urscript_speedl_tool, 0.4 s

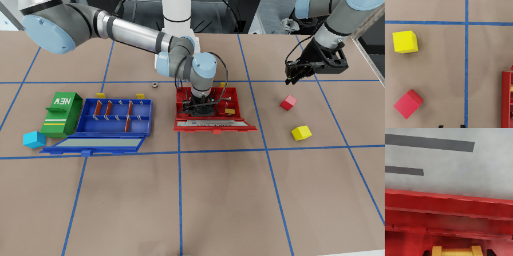R 56 681 395, -1 100 1, -99 -1 -13, 71. L 418 486 439, 0 100 0, -100 0 -4, 24. Camera 704, 4 91 42, 100 -5 0

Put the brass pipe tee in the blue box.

speedl(in_tool([0.000, 0.001, 0.009, 0.00, 0.00, 0.00]), a=5) # right
rq_move(59) # right
speedl(in_tool([0.000, 0.000, 0.000, 0.00, 0.00, 0.00]), a=5) # left
rq_move(187) # left
